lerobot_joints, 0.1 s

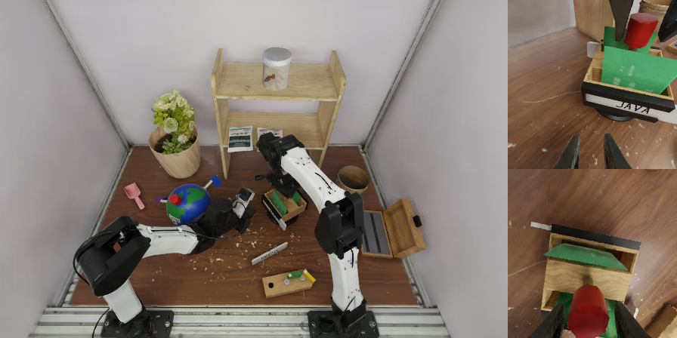R joints 28 119 118 -84 15 74, 381 -152 153, 15 -20 -97, -74 -68 3, 46. L joints -46 100 45 29 -2 -1, 337 -30 102, 65 -62 -44, -69 -72 0, 25. Camera -125 -42 883, 64 0 -77, 0 -100 0
{"right_j1.pos": 27.8, "right_j2.pos": 119.1, "right_j3.pos": 117.6, "right_j4.pos": -83.6, "right_j5.pos": 14.7, "right_j6.pos": 73.9, "right_grip.pos": 49, "left_j1.pos": -45.5, "left_j2.pos": 99.8, "left_j3.pos": 45.3, "left_j4.pos": 28.9, "left_j5.pos": -1.7, "left_j6.pos": -0.7, "left_grip.pos": 26}

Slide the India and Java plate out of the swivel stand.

{"right_j1.pos": 27.1, "right_j2.pos": 115.7, "right_j3.pos": 112.2, "right_j4.pos": -76.8, "right_j5.pos": 13.2, "right_j6.pos": 58.0, "right_grip.pos": 51, "left_j1.pos": -45.5, "left_j2.pos": 99.8, "left_j3.pos": 45.3, "left_j4.pos": 28.9, "left_j5.pos": -1.7, "left_j6.pos": -0.7, "left_grip.pos": 27}
